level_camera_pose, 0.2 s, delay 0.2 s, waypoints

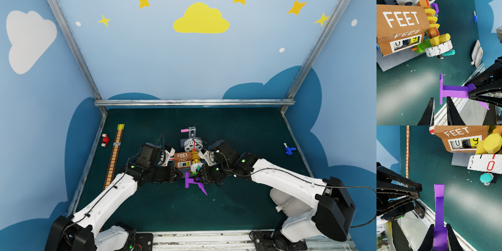R 50 745 317, -68 73 1, 72 66 23, 16. L -27 752 338, 71 67 22, 71 -67 -23, 16. Camera 906, 1 78 63, 100 -2 0
R513686329432573501572566523016 L493688335571567522571433477016

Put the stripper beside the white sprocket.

R512686329432573501571566523000 L493686335571567521570433476015
